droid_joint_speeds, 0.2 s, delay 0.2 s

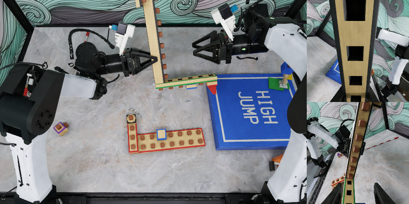R joints 3 121 98 -52 -81 -49, 423 -119 226, 0 99 -15, 90 -7 -42, 50. L joints -17 125 64 75 67 -51, 408 10 203, 8 -99 12, -79 1 61, 31. Camera -3 7 717, 45 0 -89, 0 -100 0

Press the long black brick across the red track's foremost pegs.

[0.14, 0.09, 0.17, 0.09, 0.05, 0.35, 0.45, 0.00, 0.00, 0.00, 0.00, 0.00, 0.00, 0.81]
